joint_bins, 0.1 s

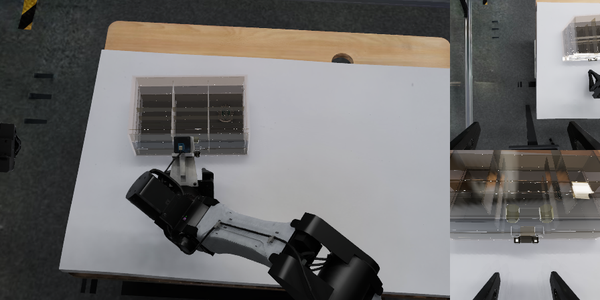R joints 60 124 81 -15 40 44, 345 65 43, 76 3 -65, 5 -100 2, 54. L joints 12 77 96 -83 7 11, 277 350 297, 45 -2 -89, -2 -100 1, 95. Camera -57 -26 1050, 41 2 -91, 5 -100 0

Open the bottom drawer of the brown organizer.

125 133 131 133 126 125 143 128 128 128 128 128 128 255
